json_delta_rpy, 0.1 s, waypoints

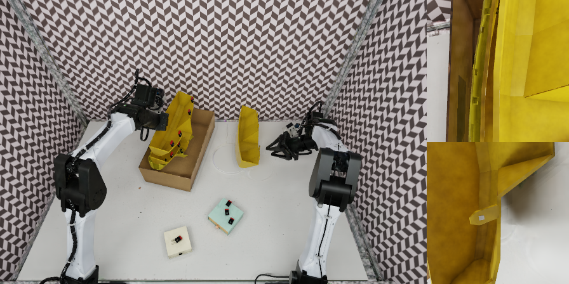R 475 -281 110, 23 72 -65, -19 -62 -76, 34. L 558 146 183, 62 -16 -77, -23 -97 2, 3. Camera -117 -60 870, 64 1 -77, 0 -100 0

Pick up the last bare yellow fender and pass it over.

{"right": {"position": {"x": -0.6, "y": -0.3, "z": -0.6}, "rotation": {"roll": 0.2, "pitch": 0.0, "yaw": 0.1}}, "left": {"position": {"x": 1.9, "y": 3.5, "z": -13.1}, "rotation": {"roll": 0.2, "pitch": -0.2, "yaw": -0.7}, "grip": 0.00}}
